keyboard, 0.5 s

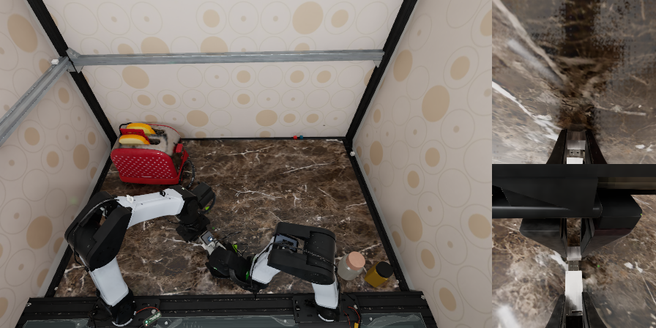R -126 854 329, -60 54 59, 69 -1 72, 17. L -173 853 376, 6 100 -6, 69 0 73, 16. Camera 867, 0 76 65, 100 0 0

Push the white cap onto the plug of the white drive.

R> x7 L> x6
